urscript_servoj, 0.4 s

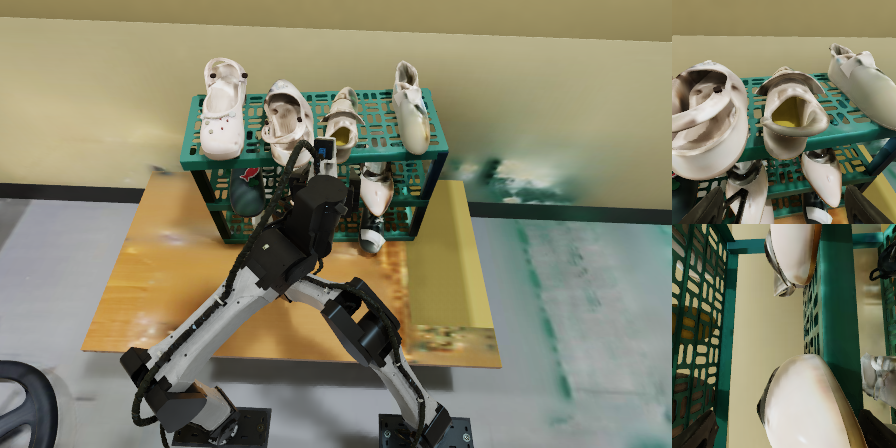R joints 50 132 94 51 79 78, 467 69 239, 87 -49 4, 4 -1 -100, 93. L joints -43 88 103 -30 -37 -11, 387 9 455, 97 -8 -22, -8 -100 2, 80. Camera -89 -14 998, 55 1 -83, 4 -100 2
servoj([0.8710, 2.3104, 1.6348, 0.8979, 1.3818, 1.3654]) # right
rq_move(1) # right
servoj([-0.7476, 1.5349, 1.7911, -0.5275, -0.6437, -0.1909]) # left
rq_move(37) # left

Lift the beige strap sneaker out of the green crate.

servoj([0.8984, 2.3178, 1.5792, 0.8845, 1.4136, 1.2837]) # right
servoj([-0.8049, 1.6755, 1.9660, -0.6596, -0.7448, -0.2452]) # left
rq_move(40) # left
